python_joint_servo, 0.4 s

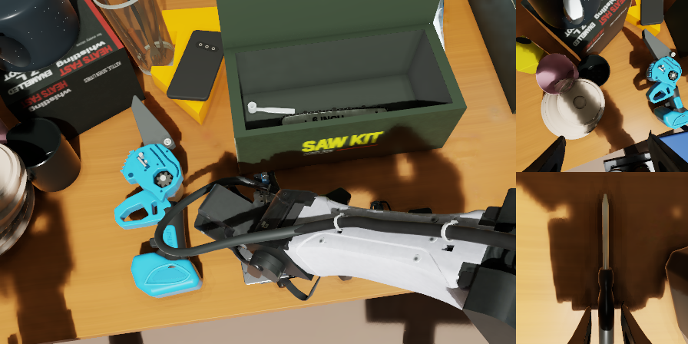R joints 61 110 68 -41 12 49, 205 1 18, 23 1 -97, 19 -98 4, 26. L joints 26 76 94 -86 17 35, 253 373 295, 45 -10 -89, -21 -98 1, 74. Camera -1 -1 711, 45 4 -89, 3 -100 -4
right.servo_j([1.067, 1.925, 1.191, -0.724, 0.212, 0.860])
right.gripper.move(0.026)
left.servo_j([0.459, 1.327, 1.633, -1.504, 0.301, 0.616])
left.gripper.move(0.074)

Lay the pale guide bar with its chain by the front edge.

right.servo_j([1.065, 1.879, 1.266, -0.804, 0.206, 0.859])
right.gripper.move(0.034)
